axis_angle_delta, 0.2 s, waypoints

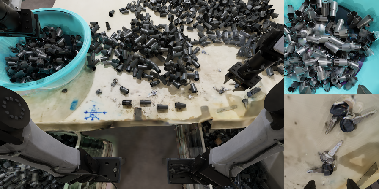R 330 -376 58, -1 1 -100, -79 -62 0, 43. L 423 387 249, 46 21 -86, 14 -98 -17, 59. Camera 52 2 563, 42 1 -91, 1 -100 -1

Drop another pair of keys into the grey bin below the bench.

right position: 0.0 0.0 -0.1; rotation: 0.82 -0.57 -0.07 0.3; gripper: 4.2
left gripper: 6.0
